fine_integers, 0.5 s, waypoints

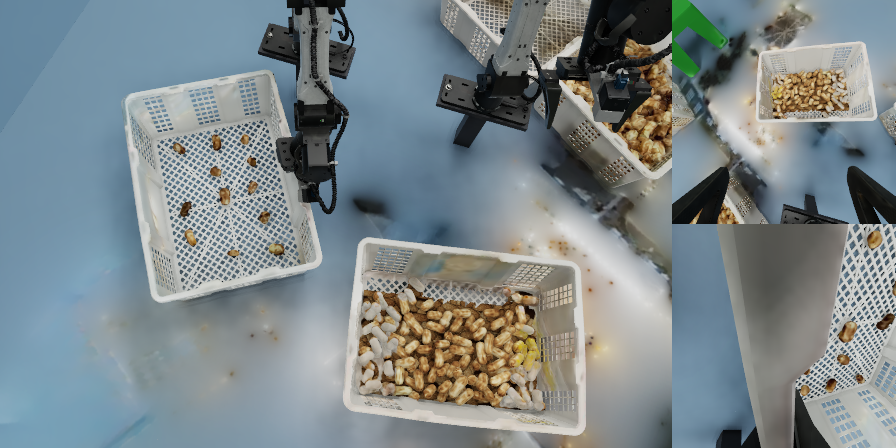R 265 -165 129, 14 -27 -95, 49 -82 30, 10. L 230 293 556, 61 22 -77, 18 -97 -13, 94. Camera 735 8 1297, -30 -3 -95, -28 96 6
26515,-16513,12884,27392,7503,1011,991,23011,29290,55597,-27830,-1965,-9782,9400

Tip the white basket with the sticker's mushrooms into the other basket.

29881,-15940,20843,26712,5886,5095,0,22989,29281,55620,-27819,-1932,-9791,9400
